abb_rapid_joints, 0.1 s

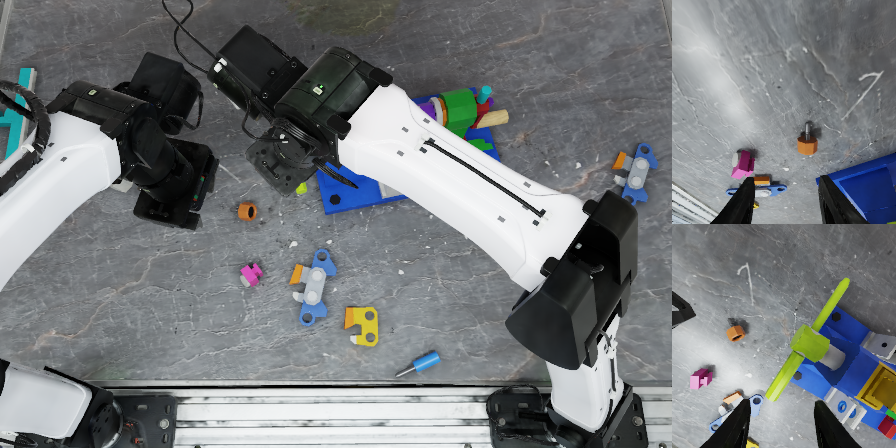R joints 52 119 115 -67 8 5, 309 51 168, 29 16 -95, 70 -71 9, 46. L joints -21 92 67 -61 8 -96, 271 176 98, 1 -16 -99, 96 -27 6, 47. Camera 3 6 815, 32 -1 -95, -1 -100 1
T_ROB_R: MoveAbsJ [52.1,119.3,114.7,-67.4,7.6,5.2], vmax, fine, tool0;
T_ROB_R: g_MoveTo 46.4;
T_ROB_L: MoveAbsJ [-21.2,92.3,66.7,-61.1,7.8,-95.8], vmax, fine, tool0;
T_ROB_L: g_MoveTo 46.7;

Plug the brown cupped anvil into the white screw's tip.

T_ROB_R: MoveAbsJ [53.0,124.7,122.4,-73.4,2.9,-2.7], vmax, fine, tool0;
T_ROB_R: g_MoveTo 46.7;
T_ROB_L: MoveAbsJ [-16.8,84.7,66.0,-69.5,8.0,-90.4], vmax, fine, tool0;
T_ROB_L: g_MoveTo 47.2;
